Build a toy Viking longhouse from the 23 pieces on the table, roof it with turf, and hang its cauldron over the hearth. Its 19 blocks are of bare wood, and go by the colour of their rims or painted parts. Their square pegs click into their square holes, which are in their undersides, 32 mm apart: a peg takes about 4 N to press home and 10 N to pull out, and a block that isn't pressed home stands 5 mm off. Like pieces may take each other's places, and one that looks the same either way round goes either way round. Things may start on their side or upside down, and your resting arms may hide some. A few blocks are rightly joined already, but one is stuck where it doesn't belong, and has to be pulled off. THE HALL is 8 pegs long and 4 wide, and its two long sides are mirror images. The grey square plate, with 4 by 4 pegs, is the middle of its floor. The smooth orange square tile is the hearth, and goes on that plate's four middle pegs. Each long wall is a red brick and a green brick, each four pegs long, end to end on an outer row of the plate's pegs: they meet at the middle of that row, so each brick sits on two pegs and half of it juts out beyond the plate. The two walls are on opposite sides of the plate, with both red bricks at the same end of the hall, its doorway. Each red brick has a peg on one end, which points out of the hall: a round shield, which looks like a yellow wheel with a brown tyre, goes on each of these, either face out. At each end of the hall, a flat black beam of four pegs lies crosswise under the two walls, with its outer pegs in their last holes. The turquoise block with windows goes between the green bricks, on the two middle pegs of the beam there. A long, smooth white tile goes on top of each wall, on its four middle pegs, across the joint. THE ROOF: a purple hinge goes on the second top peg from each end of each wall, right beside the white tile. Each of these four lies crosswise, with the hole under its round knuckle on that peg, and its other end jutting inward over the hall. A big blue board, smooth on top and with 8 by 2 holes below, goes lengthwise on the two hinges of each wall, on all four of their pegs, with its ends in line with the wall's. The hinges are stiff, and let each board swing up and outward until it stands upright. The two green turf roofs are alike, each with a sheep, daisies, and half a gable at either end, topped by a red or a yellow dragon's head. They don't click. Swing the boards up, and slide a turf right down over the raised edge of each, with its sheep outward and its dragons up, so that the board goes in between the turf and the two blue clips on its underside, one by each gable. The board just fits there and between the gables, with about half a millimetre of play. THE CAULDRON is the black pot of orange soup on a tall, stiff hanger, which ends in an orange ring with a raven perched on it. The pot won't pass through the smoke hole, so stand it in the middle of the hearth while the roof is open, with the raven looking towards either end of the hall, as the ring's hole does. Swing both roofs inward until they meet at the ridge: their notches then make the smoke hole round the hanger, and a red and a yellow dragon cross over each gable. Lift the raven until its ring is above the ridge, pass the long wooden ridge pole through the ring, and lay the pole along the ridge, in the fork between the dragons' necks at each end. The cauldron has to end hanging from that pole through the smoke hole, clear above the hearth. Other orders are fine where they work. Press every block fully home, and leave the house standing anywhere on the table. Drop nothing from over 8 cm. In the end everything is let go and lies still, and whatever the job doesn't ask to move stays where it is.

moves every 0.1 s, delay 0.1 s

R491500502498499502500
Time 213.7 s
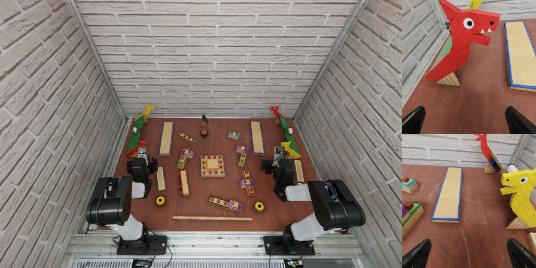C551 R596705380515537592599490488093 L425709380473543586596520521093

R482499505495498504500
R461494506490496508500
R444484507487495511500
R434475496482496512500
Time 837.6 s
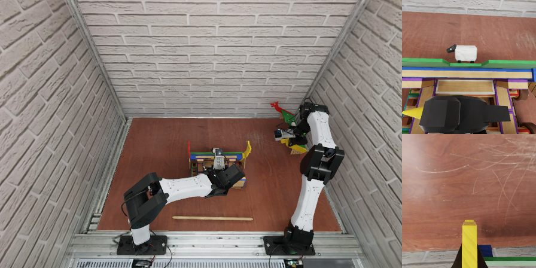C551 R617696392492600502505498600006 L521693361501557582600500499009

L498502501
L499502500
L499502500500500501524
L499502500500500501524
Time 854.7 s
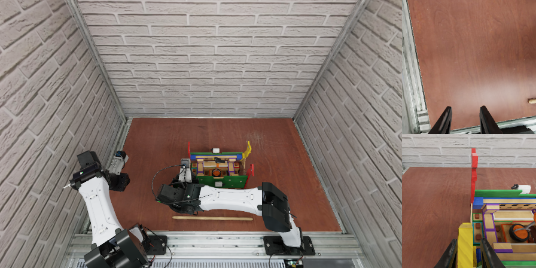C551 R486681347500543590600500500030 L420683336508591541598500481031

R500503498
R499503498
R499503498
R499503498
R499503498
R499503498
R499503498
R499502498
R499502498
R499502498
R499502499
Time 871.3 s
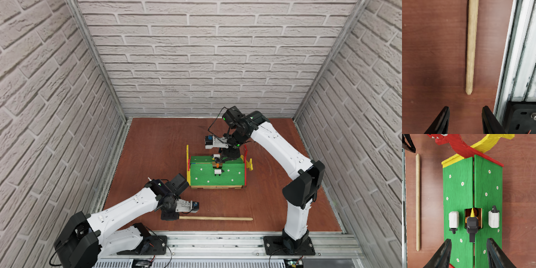C551 R522672359460592499500501600044 L473712311511599501499502400037

R498496504502499503500 L495504497499501503500
R498497504502499502500 L495504497499501503500
R498497504502499502500 L496503497
R499497504502499502500 L497502498
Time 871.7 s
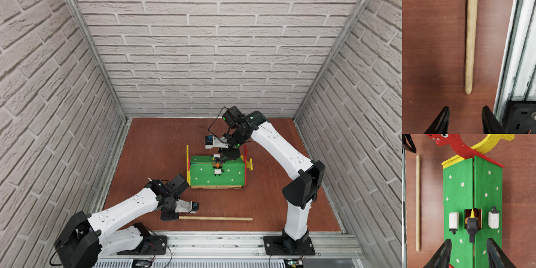C551 R522671359459591499500501600045 L472713311510600501498501400037

R499497504502499502500 L498500498
R499497504 L499500499
R499497504
R499497504 L499500498
R499497504
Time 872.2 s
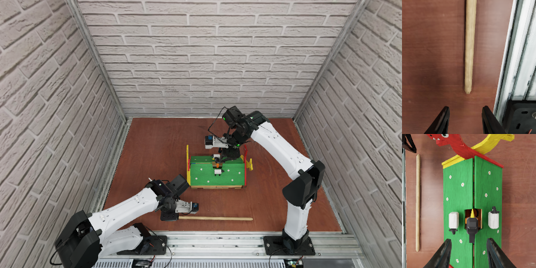C551 R522671359459591499499501600045 L472713311509600501498501400037

R499497504
R499498502
R499498502
R499498502
R498504502 L498505499
R498509503501501501500 L499511499
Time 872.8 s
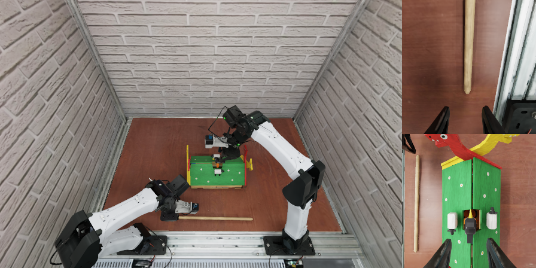C551 R522671360458591500499500600045 L472713311508600501497501400037

R496517503 L499519499499499500500
R495521503501502500500 L501522502
R494519505 L503521504
R494514505502503501500 L505515506
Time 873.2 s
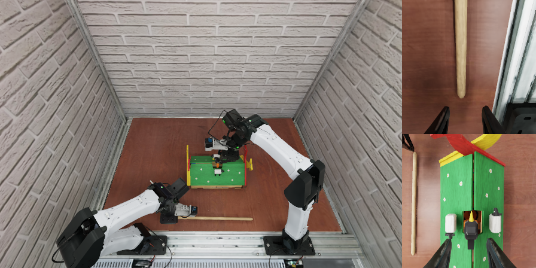C551 R522677360458591499499501600045 L470719309505600498497498400037

R495510506502503501500 L507512506502500497500
R495507505502502501500 L507510506502500497500
R495507504 L506510505
R496508502 L505509505
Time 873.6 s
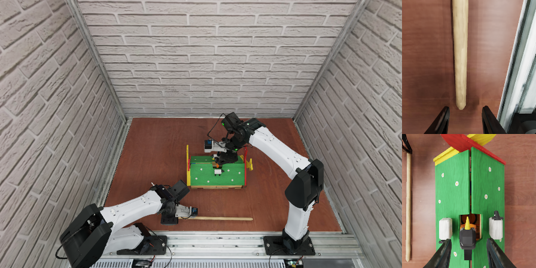C551 R521680361458591500500500600045 L470723309506600498497498400037

R496509501 L504509505
R496508500 L504508504
R496506501 L504507504
R496504500 L504504504
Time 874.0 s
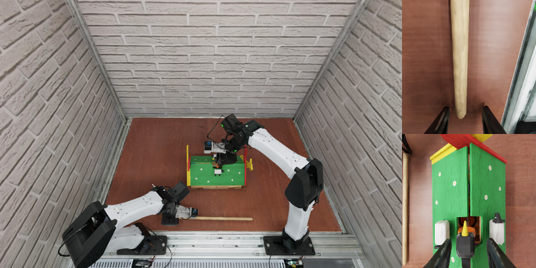C551 R521683361458591501501500600045 L470726309506600498497499400037

R496502500 L504502504
R497501499 L503501503
R497501499 L502501502
R497501498 L502501502
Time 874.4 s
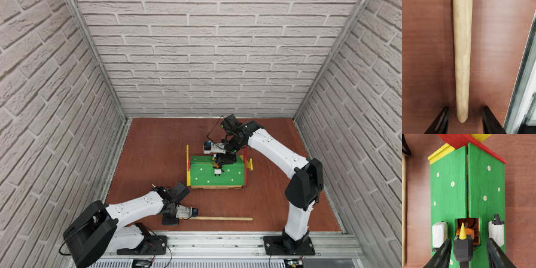C551 R520684362457590501501499600045 L471726310507600499497499400037

R497501498 L502501502
R498501498 L502501502500500499463
R498501498 L502501502500500499463
R498501498 L502501502500500499484
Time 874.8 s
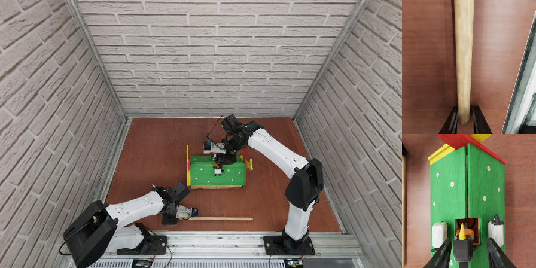C551 R520684362457590501501499600045 L471726310507600499497499400014

R498501498 L502501502500500499490
R498501498 L502500502500500499490
R498501498 L502500501500500499490
hold
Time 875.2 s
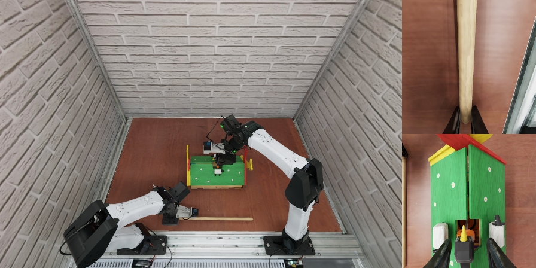C551 R520684361457590501501499600045 L471727310507600499497499400011

hold
hold
hold
hold
hold
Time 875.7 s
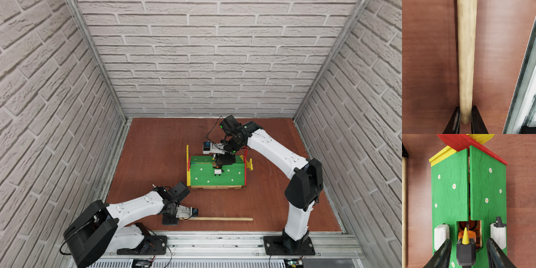C551 R519684361457590501501499600045 L471727310507600499497499400011

hold
hold
R500493500
R500487501501500501500
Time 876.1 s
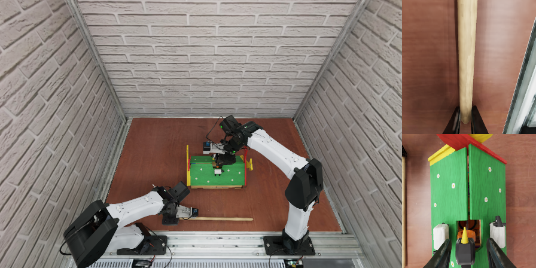C551 R520684361458591502501499600045 L471727310507600499497499400011

R502470500503500502500
R503454501505500504500
R506437497507500505500
R510429493507500505500
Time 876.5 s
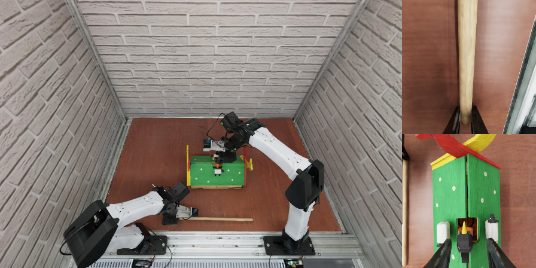C551 R519676362456590505502495600045 L471727310507600499497499400011

R517428486506500504500
R522431480505500503500
R521459483500500500500
R517484488495500497500
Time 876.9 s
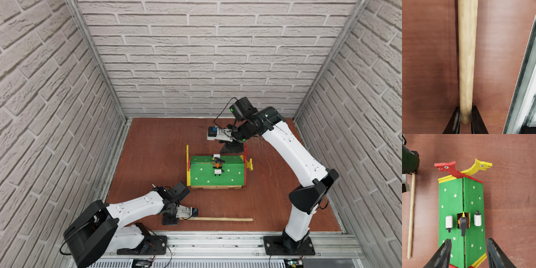C551 R521652359449585515502484599045 L471727310507600499497499400011

R509525500489500492500
R502553512485499490500
R496565516485499490500
R495565515487499492500
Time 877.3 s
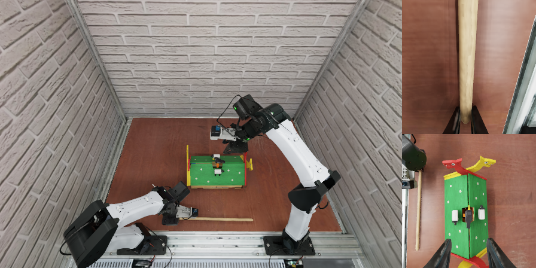C551 R524654357453588509502491600045 L471727310507600499497499400011

R494546512493499496500
R494528510
R494517510
R496513508
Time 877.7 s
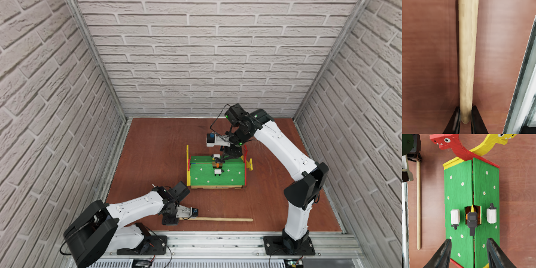C551 R523668359459591501502499600045 L471727310507600499497499400011

R498507507
R499505506
R500505505
R500505504
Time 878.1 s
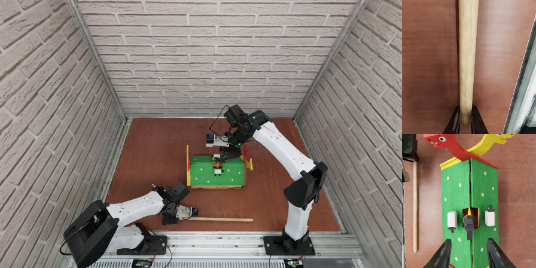C551 R522669360458591502502498600045 L471727310507600499497499400011

R500506504
R500506504
R501506504
R501506503
R501506503
R501506503
R501505503
R501505503
R501505503
R501505503
R501505503
R500505502
R500505502
R499505502
R499505502
R499505502
R499505502
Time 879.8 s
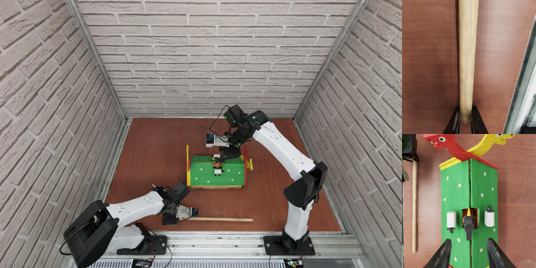C551 R522669360458591502501498600045 L471727310507600499497499400011

R500505502
R499504502
R499503501
R499502501
hold
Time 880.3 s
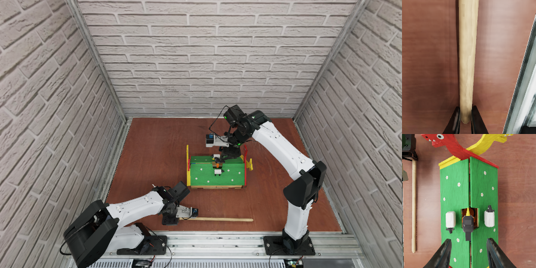C551 R522670361458591502501499600045 L471727310507600499497499400011

hold
R497507500
R496512500
R494521500
R493522500
R492518501501501502500
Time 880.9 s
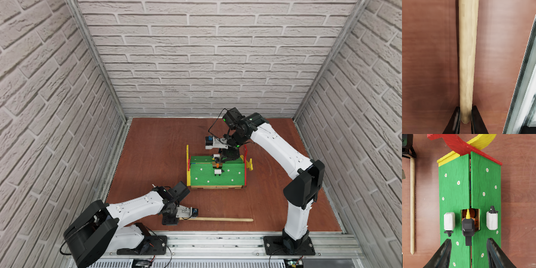C551 R522676361460591500501501600045 L471727310507600499497499400011

R493509502502502503500
R492504501502501503500
R492501500502501503500
R493500499502501503500
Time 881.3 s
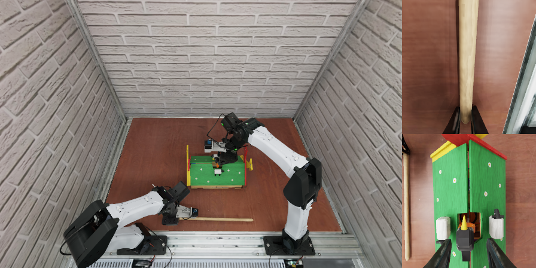C551 R522682362460592500502501600045 L471727310507600499497499400011

R494502497
R494501496
R493499496
R493498496502500502500
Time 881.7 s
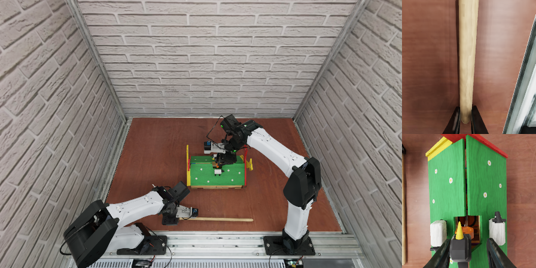C551 R521685362460591500502501600045 L471727310507600499497499400011

R494495496502500502500
R495493496
R496492496
R497492496
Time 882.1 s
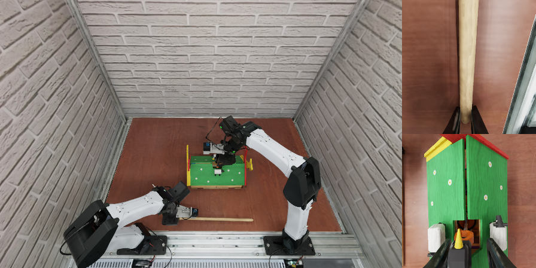C551 R520686362459591500502501600045 L471727310507600499497499400011

R497492496
R497492495
R497492495
R497492495
R497492495501500502460
R497492495501500502460
R498492496501500502475
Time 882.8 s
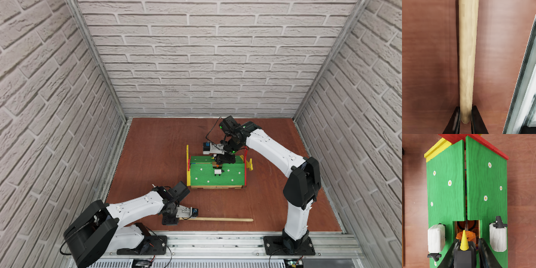C551 R520687362459591500502500600021 L471727310507600499497499400011

R498492496501501502483
R498492496501500502483
R498492496501500502483
R498492496
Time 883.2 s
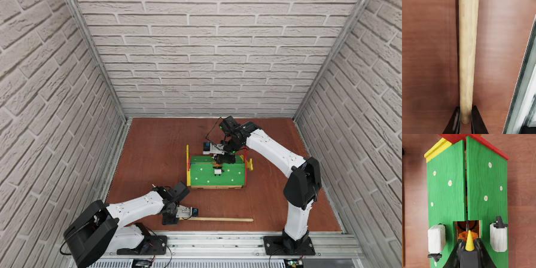C551 R520687362459591501502500600017 L471727310507600499497499400011

R498492496
R498492496
R498492497
R498493498
R498496499
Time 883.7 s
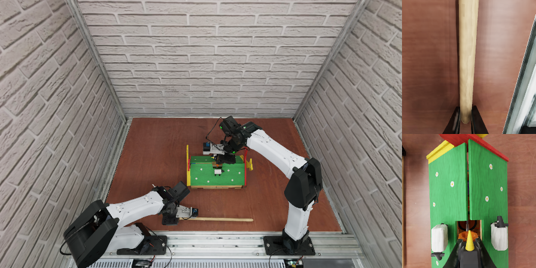C551 R520685361458591501502500600017 L471727310507600499497499400011

R499498500
R499498500
R499498500
R499498500
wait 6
L500494500
L501487501
L502470502
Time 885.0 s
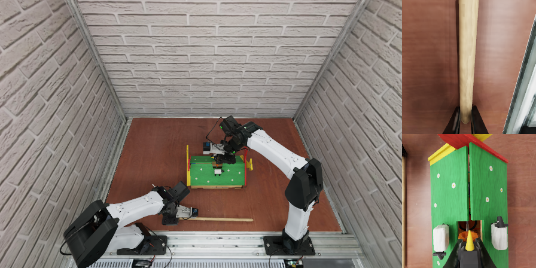C551 R520685361457591501502500600017 L471726310507600499497499400011

L502454502
R500498500 L497442510502500498490
R500497500 L490439514501500498490
R500495500 L476441524501500499490
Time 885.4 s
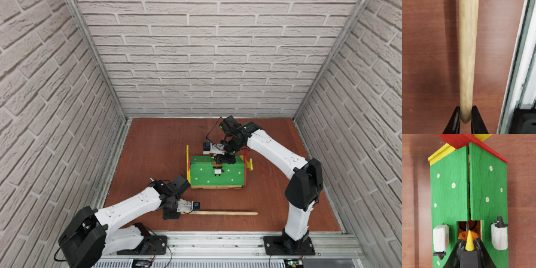C551 R520685361457591501502500600017 L473714314511599503498503400011

R500493500 L468443530502502499490
R500490500 L458444533504503498490
R500489500 L454446531506506499490
R500489500 L448448524506508500490
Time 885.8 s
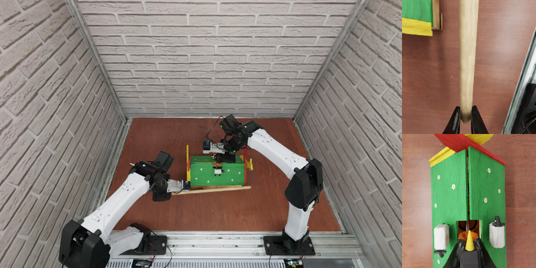C551 R519683361457590502502499600017 L463695329514598511506510401011

R501490500 L447448518507509501490
R501492499 L443448509508509503490
R501494499498500498490 L443449502508509504490
R501497500497500498490 L445453494508509505490
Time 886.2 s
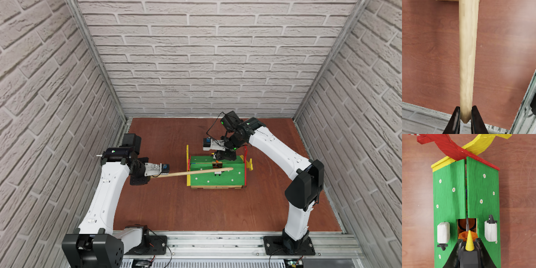C551 R519678362456590503502497600017 L443678340512597523508522403011

R501499500497500498490 L449456491507509506490
R501504500496500497490 L461468496507509505490
R501505501497500498490 L471477504507509504490
R501505501497500498490 L482488516507508501490
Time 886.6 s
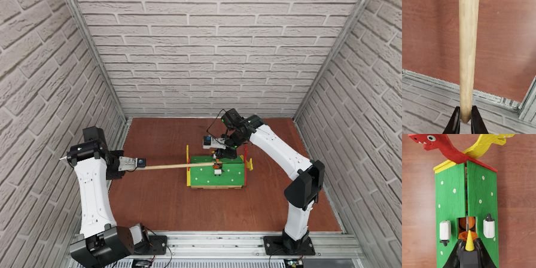C551 R519675362456590503502497600017 L423665341505594533505533406011

R501505500497500498490 L487493527508506500490
R501505500497500498490 L487494535510504500490
R501505500497500498490 L485493539512503500490
R501505500497500498490 L484491539513501501490
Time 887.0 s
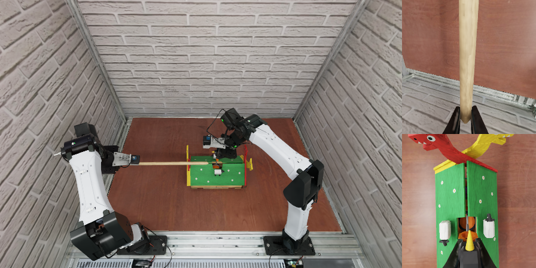C551 R519675362456590503502498600017 L418665348507593537500537407011

R501505500497500498490 L484491538513501501490
R501505500 L488492530512501501490
R501505500 L491494523510501501490
R501505500 L496495514507500500490
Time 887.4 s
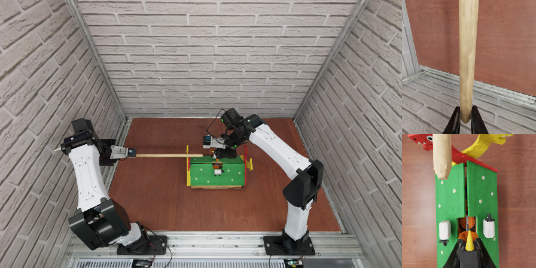C551 R519675362456590503502498600017 L413666358506589545500545411011

R501505500 L499497507505500500490
R501505500 L501500503
R501505500 L502501500
R501505500 L503499499
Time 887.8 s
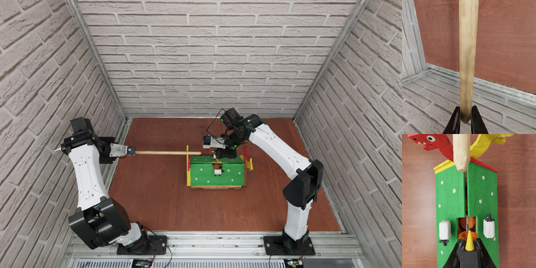C551 R519675362456590503502498600017 L411665361505587549499549413011

R501505500 L503498499
R501505500 L503498498
R501505499 L503499498
R502505499 L503498498
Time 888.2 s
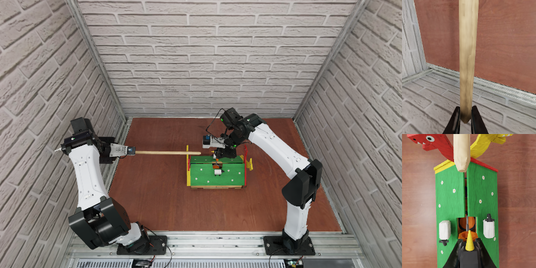C551 R519675362457590502502499600017 L411666362505587549499550413011

R502505499 L503498498
R502505499 L504499498
R502505499 L503499498
R501505499 L503499498
R501505499 L503499498
R502505499 L504499498
R502505499 L504499498
R501505499 L503499498
R501505499 L503498498
R502505499 L503498498
R502505499 L503498498
R501505499 L503498498
R501505499 L503498498
R502505499 L503498498
R501505499 L502499497
R501505499 L502499497
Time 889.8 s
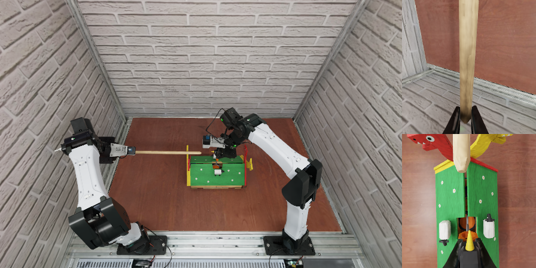C551 R519675362457590502502499600017 L412666362506587550499550413011

R502505499 L502499497
R501505499 L501498498
R501505499 L501498498
R502505499 L501498498
R502505499 L503500498
R501505499 L504502498
R501505499 L507507499500500499490
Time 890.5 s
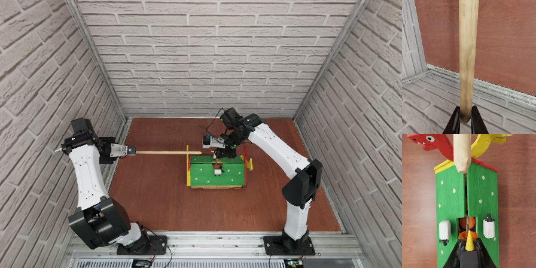C551 R519675362457590502502499600017 L412666361506587549500549413011

R501505499 L508509500
R502505500 L510513502
R503506500 L512514503502500500490
R505506500500500499490 L511514504
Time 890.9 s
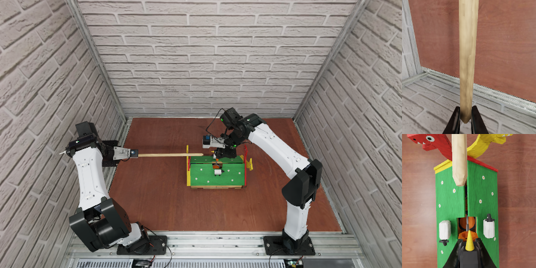C551 R519675362457590502502499600017 L414671360508588547501547412011

R507507500 L508514504503499501490
R509507499500501500490 L507514505503499502490
R511507499 L507515505503499502490
R511503501503500501490 L507512505504499503490
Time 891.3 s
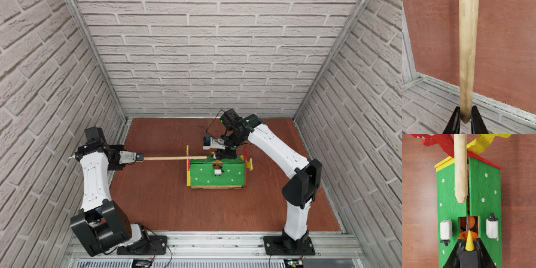C551 R520677361458591500502501600017 L418678360510588547501547412011

R510498504505500502490 L507510505503498504490
R507496505506500503490 L508505505503498504490
R506497504505500502490 L509501505503498504490
R504498504505500502490 L510500504503498504490
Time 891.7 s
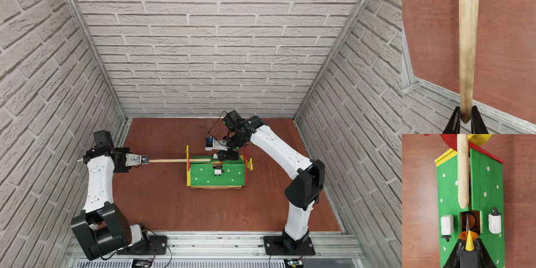C551 R522678361458591500503501600017 L423683360511587548501548412011

R503499504504500502490 L509499502502498503490
R503499504504500502490 L506498502502497503490
R503498504504500501490 L504498502502497503490
R503498504504500501490 L504499502502497504490
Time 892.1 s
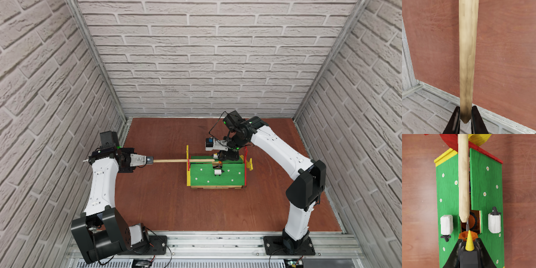C551 R522678361458591501503500600017 L427683361511587548501549413011

R503498504503500501490 L505499502501498504490
R503498504504500501490 L502498502501498503490
R503497503504500501490 L500498502502498503490
R503498504503500501490 L500498502502498503490
